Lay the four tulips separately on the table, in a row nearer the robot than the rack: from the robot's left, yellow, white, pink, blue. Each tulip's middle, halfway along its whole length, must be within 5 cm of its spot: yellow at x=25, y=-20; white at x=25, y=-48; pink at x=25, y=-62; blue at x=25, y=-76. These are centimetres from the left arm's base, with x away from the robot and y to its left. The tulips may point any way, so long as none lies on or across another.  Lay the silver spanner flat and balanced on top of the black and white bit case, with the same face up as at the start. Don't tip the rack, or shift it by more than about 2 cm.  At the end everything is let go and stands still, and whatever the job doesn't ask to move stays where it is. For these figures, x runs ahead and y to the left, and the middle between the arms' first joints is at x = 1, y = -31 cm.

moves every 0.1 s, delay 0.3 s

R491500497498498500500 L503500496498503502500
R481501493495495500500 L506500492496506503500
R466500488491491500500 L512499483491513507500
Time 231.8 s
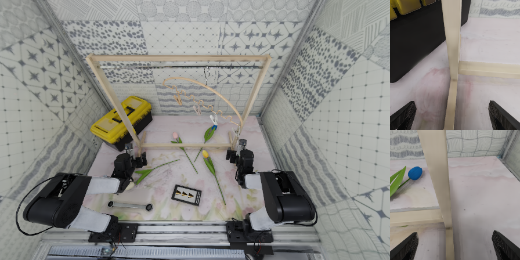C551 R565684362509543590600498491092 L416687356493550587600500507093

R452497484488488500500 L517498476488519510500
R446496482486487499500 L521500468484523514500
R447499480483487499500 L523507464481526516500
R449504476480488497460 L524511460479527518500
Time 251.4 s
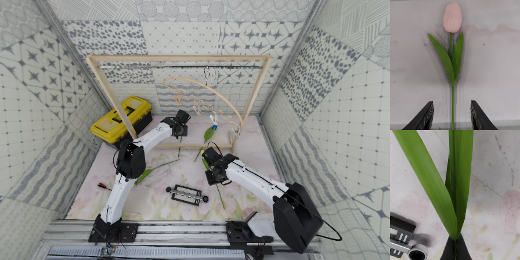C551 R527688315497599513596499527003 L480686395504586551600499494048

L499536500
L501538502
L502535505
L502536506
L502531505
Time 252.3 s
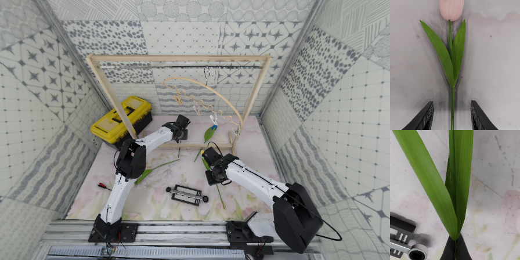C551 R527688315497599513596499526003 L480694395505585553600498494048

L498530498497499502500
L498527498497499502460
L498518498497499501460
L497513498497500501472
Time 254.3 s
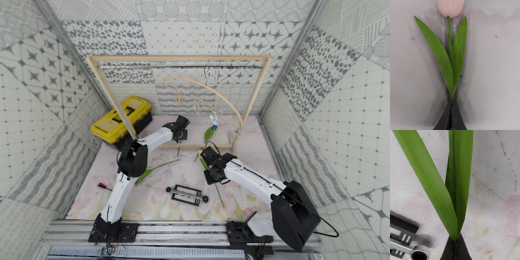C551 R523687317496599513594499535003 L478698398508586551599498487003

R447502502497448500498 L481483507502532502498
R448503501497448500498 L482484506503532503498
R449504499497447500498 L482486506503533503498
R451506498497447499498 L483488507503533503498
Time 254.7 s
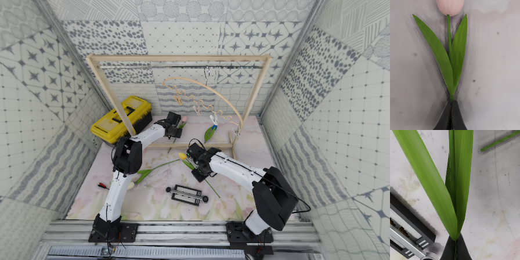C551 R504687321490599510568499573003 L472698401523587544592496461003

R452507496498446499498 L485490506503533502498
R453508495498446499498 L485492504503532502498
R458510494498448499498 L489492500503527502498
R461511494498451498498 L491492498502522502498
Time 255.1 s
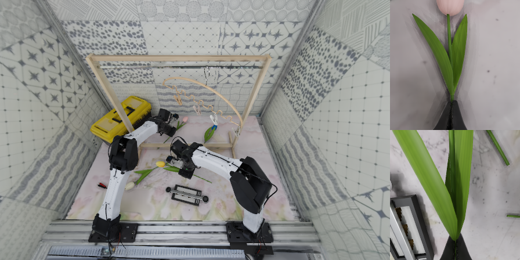C551 R485688324486599505524498597003 L466698404534587537578497437003

R475520492497461497498 L494476496503514501498
R485528491496470497498 L495461496504509499498
R498531489495481496498 L495450496505505498498
R502529491495489497498 L497439498507503496498
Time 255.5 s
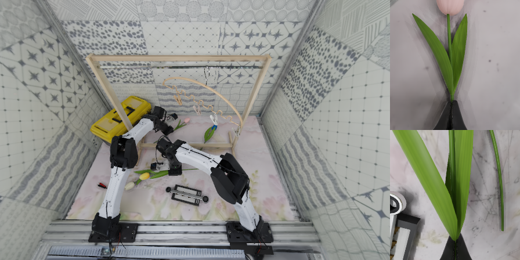C551 R469690326484599502477494597003 L464698405542586530562497422003

R501519493496494499498 L499440500508503497498
R501512493497496500498 L501440503509503497498
R503511492496497499498 L503440506511503497498
R505511490495497499498 L504441508512503497498
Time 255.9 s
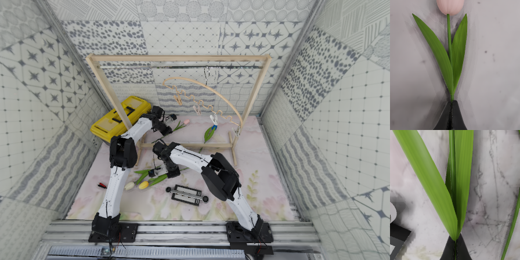C551 R468697325487599500464496593003 L462698402543587525561493421003

R505510490495498499532 L504442509513502497498
R505510490495498498532 L504442510513502496498
R504508492496498499521 L504444510513502496498
R503505494497499499500 L504453508511502497498
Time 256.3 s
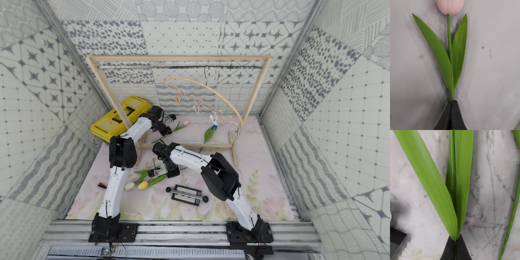C551 R468697325486599499463495593012 L461697401543587524561492421003

R503505496 L503468506508501498498
R502503498 L502484505505501499498
R502502499 L501498503
L501504501
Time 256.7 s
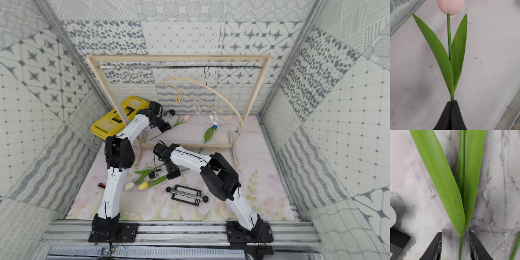C551 R469699324486599496462498592034 L462684403546583531559498419003

L500504501
L500505501
L500505500
L500505500
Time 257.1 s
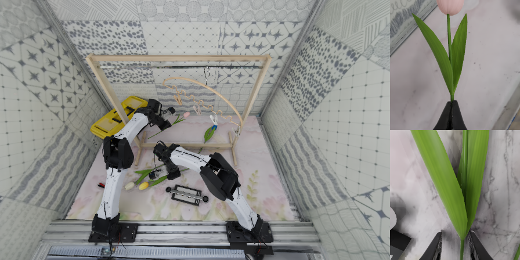C551 R469699323487599496461499592034 L462682404546582533559500419003

L500505499
L500505499
L500505499
L500505499
L500505499
L500505499
L500505499
R500485500 L500505499
R500470500 L500505499
R502460501 L500505499
R503453502 L500504499
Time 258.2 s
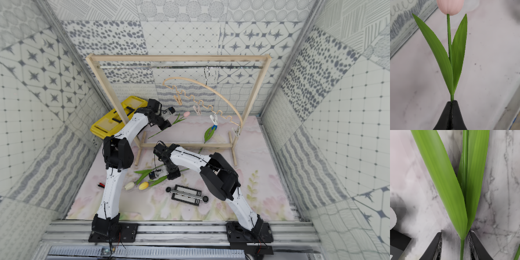C551 R469699323487599496461499592034 L462682404546582533559500419003

R526456498503504504500 L500505499
R548455495504507506500 L500505499
R567457493507510508500 L502494491497500501498
R570460500509512511500 L505483483496500501498
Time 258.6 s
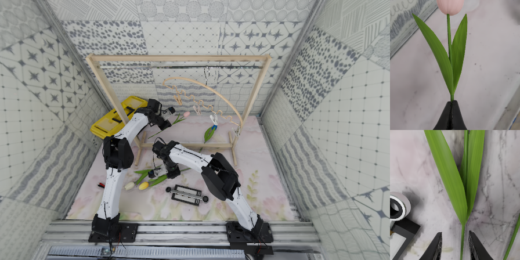C551 R471693322489599494461502592034 L462682404546582533559500419003

R569470503511513512500 L514475460493501503498
R568477503511513511500 L522466440492502504498
R568481504511513510500 L534459425491503505498
R569482506511513510500 L541452425494502504498
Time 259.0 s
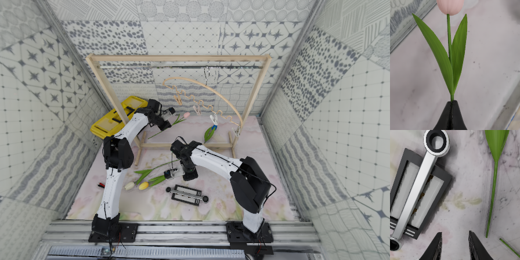C551 R501684316486599498476498597034 L463684398545585527558495419003

R569483508510514509500 L545459432495500503498
R571485509509514508500 L544474434492498503498
R571488511507513506500 L547487440491495503498
R573490511505512505500 L550493443491494502498
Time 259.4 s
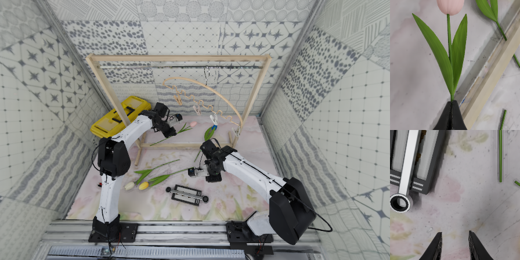C551 R524681316481598507494492599034 L477675377544588517552491415003

R573491512502511504500 L555493448492492500498
R572492513501509504500 L559490453494490498498
R570491518500508505500 L562488460496487496498
R570489525500507506500 L564492465497486494498
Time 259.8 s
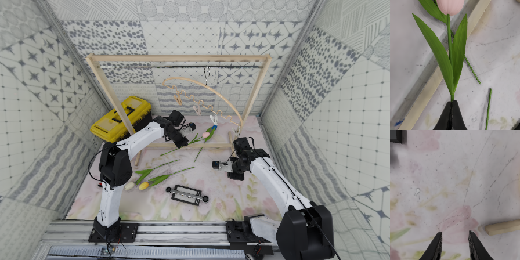C551 R552679321480597515518488598034 L496677357542591506551482416003

R569488528500507506500 L567497469497484493498
R567488527499507506500 L570501472497482492498
R553489521499506506500 L572504475498480491498
R541490516499505505500 L574503475499479490498
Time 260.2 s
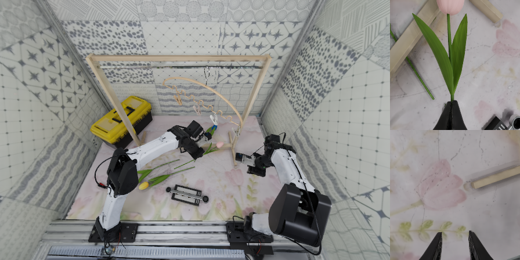C551 R578679328479597514535494593034 L518677341545589503555475420003

R522490509500502505500 L574501475500477489498
R512490505500501504500 L575500476501476488498
R504491502 L573503476501475487498
R501492501 L571507477502474487498
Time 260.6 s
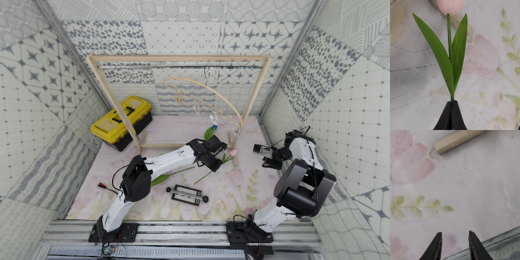C551 R595678335476596514543498590034 L541683327549587505563468429003

R500492501 L557513484502476489498
R500492501 L544517491502479490498
R501492502 L523514503502483493498
R501492502 L512509511503487494498
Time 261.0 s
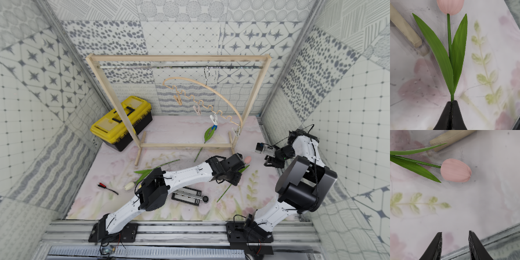C551 R596678335474596513543500590034 L565692313556582513571461441003

R501494502 L505498516503490495498
R500496501 L502498514503493497498
R499498500 L500499512503494499498
R500498500 L498500511503495500498
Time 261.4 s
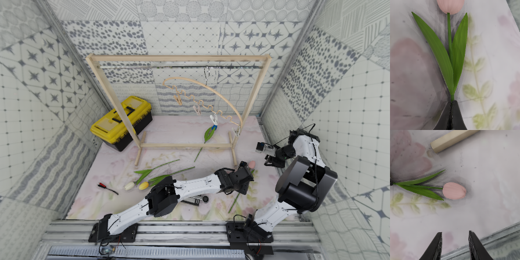C551 R596677335473595514543499590034 L569696312558579517574458447003

L498500511503495500498
L498500511503495500498
L498500509502496500498
L499500507502497500498
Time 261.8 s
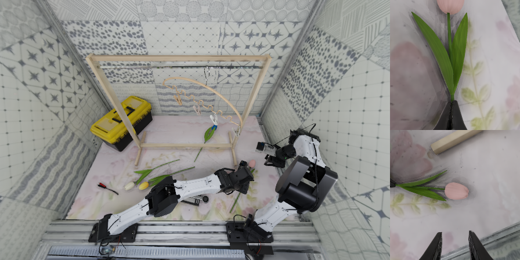C551 R596677335473595514543499590034 L570695313558579519574458448003

L499500504501498500524
L500500501500499500524
L500500499500500500517
hold
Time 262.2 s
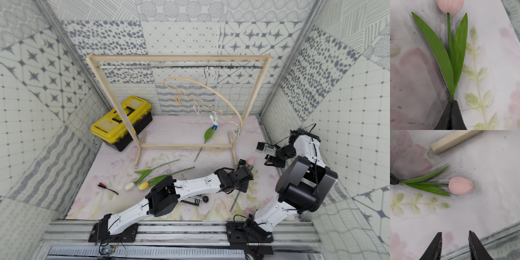C551 R596677335473595514543499590034 L569696315558578523576459450009

hold
hold
hold
hold
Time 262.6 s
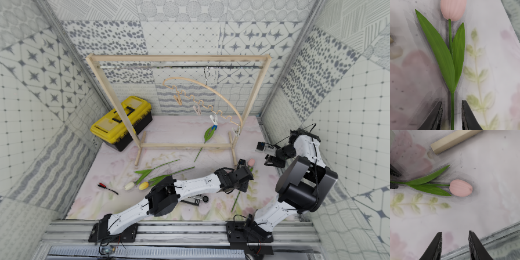C551 R596677335473595514543499590034 L569695315558578523576459450026

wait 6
L495485503
L490470507
L482460511
L475450515500500501500
L458452526502500505500
L447458533503501508500
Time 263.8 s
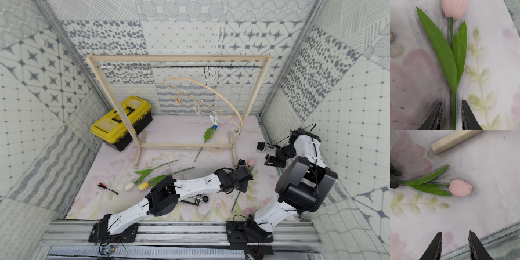C551 R596676335473595514543499590034 L567696316556580523577460451026

L432471537503501513522
L425481540503500516522
L422486538504500517512
L421485536505501517500
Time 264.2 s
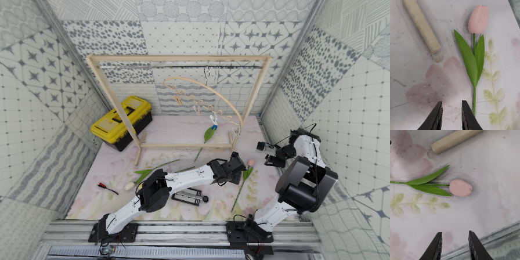C551 R596676335473595514543499590034 L553688326549584525581467453036

L422483535506501516500
L423480536507501515500
L430479533507501513500
L437480529507501512500
